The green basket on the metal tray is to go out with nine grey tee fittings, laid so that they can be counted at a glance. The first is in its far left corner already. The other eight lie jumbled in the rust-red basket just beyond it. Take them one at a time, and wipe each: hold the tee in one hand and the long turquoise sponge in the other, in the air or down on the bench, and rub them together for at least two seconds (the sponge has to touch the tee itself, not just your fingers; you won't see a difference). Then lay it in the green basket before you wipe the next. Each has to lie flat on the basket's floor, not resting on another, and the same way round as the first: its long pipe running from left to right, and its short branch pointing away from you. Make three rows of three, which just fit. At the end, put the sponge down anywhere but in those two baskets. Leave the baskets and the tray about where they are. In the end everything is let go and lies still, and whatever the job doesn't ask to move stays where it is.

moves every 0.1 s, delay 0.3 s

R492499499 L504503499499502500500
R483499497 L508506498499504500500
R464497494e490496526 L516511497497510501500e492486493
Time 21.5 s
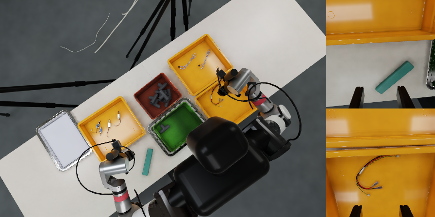C584 R594785312501600506582496557043e639735266 L448776211494598520583493555043e466728146

R450496492e484491540 L522516495495515502500e488481494
R442494492499497500500 L525518492493519502500
R440494491 L526518493494520501500
R439494491 L525517496494521500500e487490508
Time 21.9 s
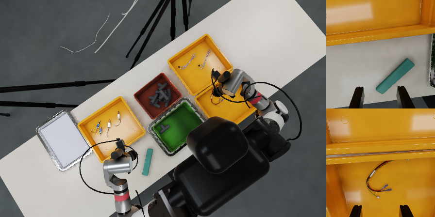C584 R583784309501600505583496555043e635735272 L453780210495598518588496547043e464726145

R440494491499498500500 L524517496494522501500e483488512
R440494491 L523516494494522501500
R439494490499498501500 L526517495494521499500
R438494489 L525517496495519499500
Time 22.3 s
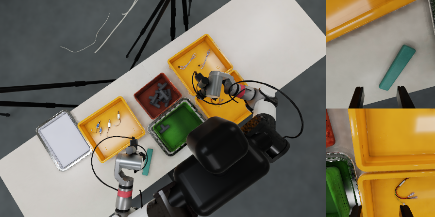C584 R559782305501600504582497557043e619733288 L463787208498599510598500519043e461723146

R438494489499499501500e443489511 L525517496495517499500e495505515
R438493489e443485508 L519513496496511499500e493500513
R439493490499499500500 L510508498498507500500
R440494489 L504504499500503500500
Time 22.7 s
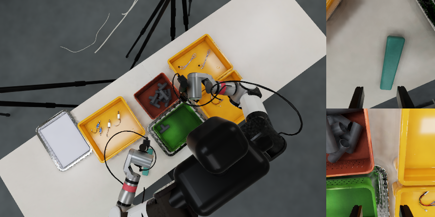C584 R534780301501600502582498558043e597731295 L474794206500600502599500489043e459725151

R443494490 L502501500
R458495493e463478498 Le492492505
R473496495500499501500e477479503 Le491491506
R489498501
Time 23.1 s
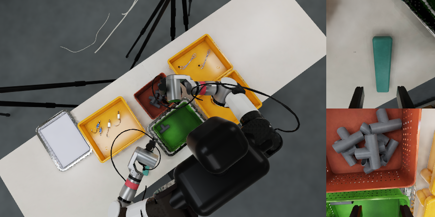C584 R510778296501600500581499558043e574725295 L478797205501600500598499481043e457725154

R497499501
hold
hold
L501510499
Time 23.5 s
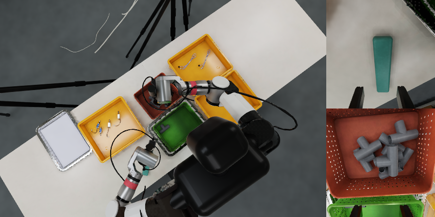C584 R500777295500600500581500559043e565719294 L478797205500600500598500481043e455723155

L502520498
L503528496
L504531495
L503532496
L502531498
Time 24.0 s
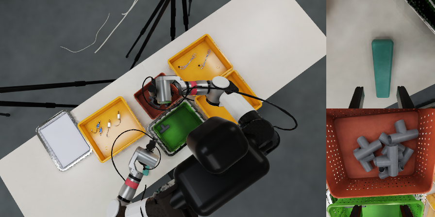C584 R500777295500600500581500559043e565719294 L478803205500600500598500481043e457725155

L501523499
L500514499
L500507500
L500504500
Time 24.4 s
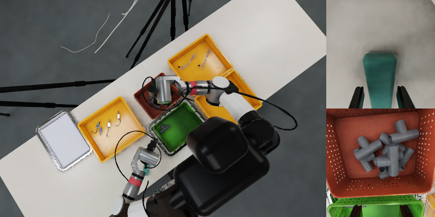C584 R500777294500600500581500559043e565719294 L479815204501600500598499481043e461730156

L500502501500500500460
L500501500500500501460
L500501500500500501472
L501501500499500500473
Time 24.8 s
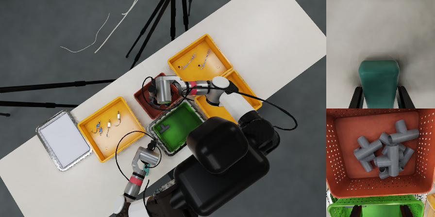C584 R500777294500600500581500559043e565719294 L479818204501600500598499481036e462731156

L501500500499500500473
L500500500500500500473
hold
hold
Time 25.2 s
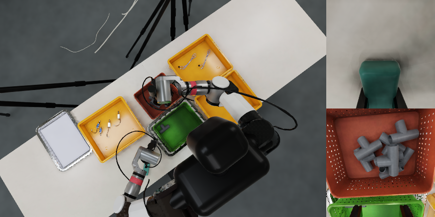C584 R500777294500600500581500559043e565719294 L479818204500600500598500481028e462731157

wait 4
R500500500500500500495 L498492502
R500500500500500500495 L497484504
L494469508504495498490
Re501489507 L492458512509490496490
Re501487509 L489460513515483493490
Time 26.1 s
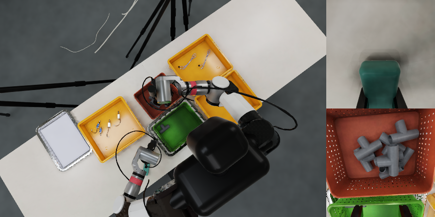C584 R500777294500600500581500559040e565719295 L479816204500600500598500481028e461730156

R502500505 L490466512519478490490
R501500503 L488471509519476487490
R501500502 L488475509519477485490
R501500502e501491506 L486478509518477483490
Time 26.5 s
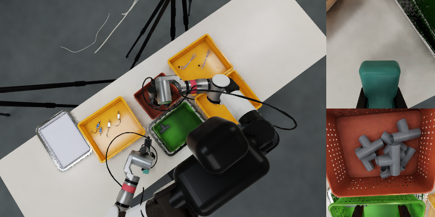C584 R500777294500600500581500559038e565716296 L476800210507598518600492499028e457719149

R501500502e501489507 L485480509517478481490
R501499504 L483481510516478479490e515494480
R501500502 L483483511515479477490e523514481
R501500502 L483483514516481475490
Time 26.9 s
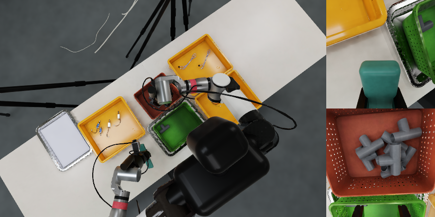C584 R500777294500600500581500559038e565714297 L472789216519584550590464525028e458704136

L483483516516483474490
R499508508501500500500e500494503 L480483519516484472490
R498515514502499500500e499495502 L480482520516486471490
R497528527506495501500 L479481521515489472490
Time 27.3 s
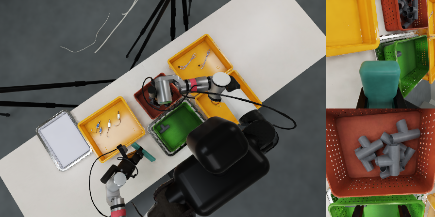C584 R500777294500600500581500559038e565713298 L465781221528561574562430534028e465709131

R495539535508493502500 L478481521514492473490
R498535526506495500500 L483486517510495480490
R499523517503497500500 L489491513506497487490
R498510507 L496495507503499494490
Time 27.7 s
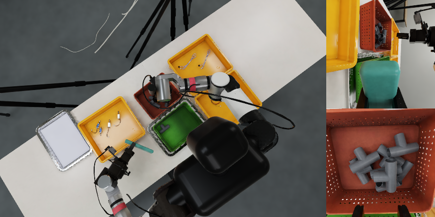C584 R498785302497600505577499563038e564713298 L457773229532530590522405524028e470723136

R501504503 L499498503
hold
hold
hold
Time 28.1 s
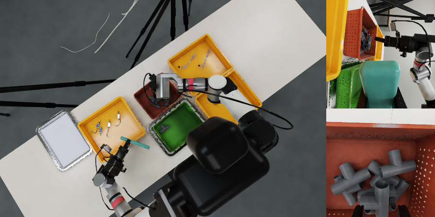C584 R497793308497600509575496566038e562715295 L453770233532518593506402517028e469729143

R500509500
R501517501501500499500
R502523501
R501526501
R501520501
R501512500
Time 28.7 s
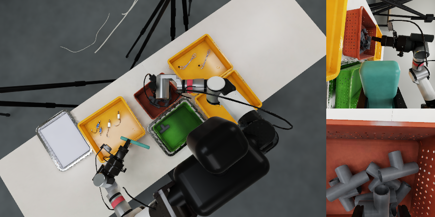C584 R497798309497599510575495566038e561716294 L453770233532517593506402516028e469729143

R500505500500500500463
R500502500500500500463
R500501500500500500478
R500501500500500500479
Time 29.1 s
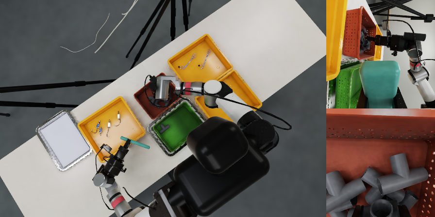C584 R497805309497599510575495566031e559719290 L453770233532517593506401516028e469729143

R500501500500500500479
hold
R500495500 L507500503
R500489500 L514500507
R501476497 L528501515
R501465494 L539502522
R501457483497509499490 L547501525
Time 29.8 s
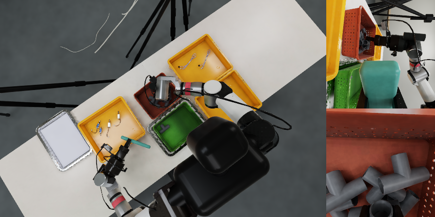C584 R497804309497599510575495566023e559718291 L455770234532517593505401516028e470729143

R503454474495517498490 L548500526
R501460472495516499490 L548500526
R502467476496513499490 L548500526
R502478484497508499490 L546500526e515515508
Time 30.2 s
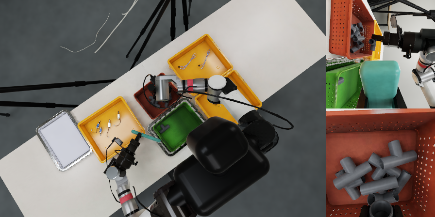C584 R498790303500600507581495558023e562715296 L470770244532517593505402517028e474732141

R500485490498504499490 L544499526e514516510
R501493497 L532498519
R500496499 L521498512
L509499505
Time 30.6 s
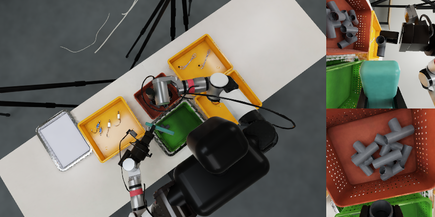C584 R499778294503600502589497545023e562712297 L490771255532518593505402517028e479737143

Re500495503 L503499502
Re500495503
hold
hold
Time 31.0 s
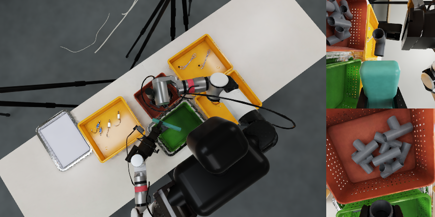C584 R499777293503600501590496544023e562711297 L497770259533517593505401516028e481739145

hold
L506504516
L512509532500498500490
L516507540
L516507542
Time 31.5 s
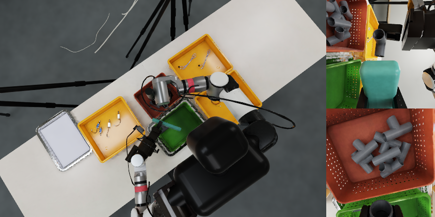C584 R499777294503600501590496544023e562710298 L497771260532517593505402517028e481740147

L511504530
L506502518
L498501509
L493498506
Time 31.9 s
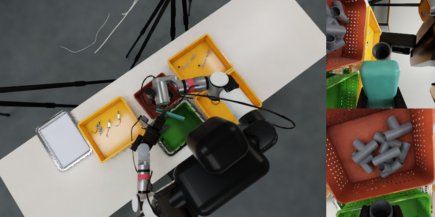C584 R499777294503600501590496544023e562710298 L503774275531517594505401517028e481746158

R499501498 L485498506
R499501498 L478499508
R499501498 L480500507
R499500497 L485500505
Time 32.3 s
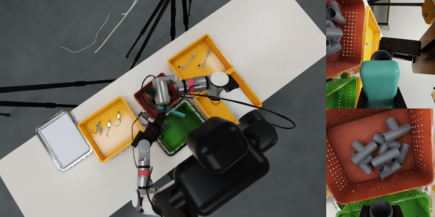C584 R499777294503600502590496543023e562710298 L502775279531517593505402517028e480747163

R499500497 L497500501
R500500497 L505500498
R500500497 L515500495
R499500497 L521500493
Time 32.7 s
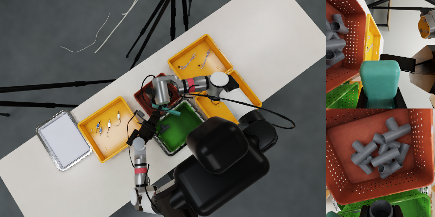C584 R499777295503600502590496543023e562710298 L496775281531517594505402517028e479747165

R499500498 L520499494e511503493
R499500498 L515498495e509503495
R499500498 L504497499
R499500498 L495498502
